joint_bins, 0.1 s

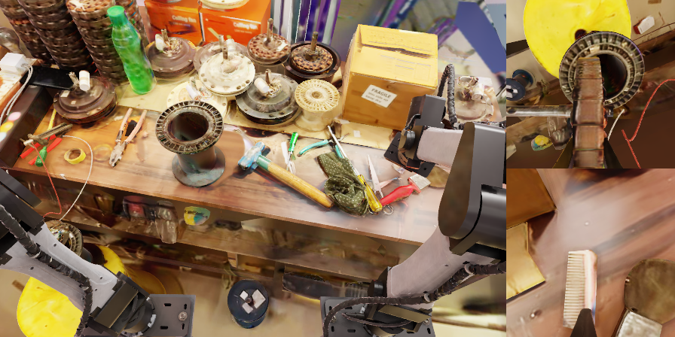R joints -15 95 48 -10 13 17, 359 -366 39, 45 -36 -82, -59 -80 2, 0. L joints 59 103 56 -39 1 -89, 163 495 -2, 6 7 -100, 53 84 9, 21. Camera -102 11 686, 55 0 -84, 1 -100 1

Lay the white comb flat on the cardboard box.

128 128 127 130 128 128 0 128 128 128 128 128 128 0
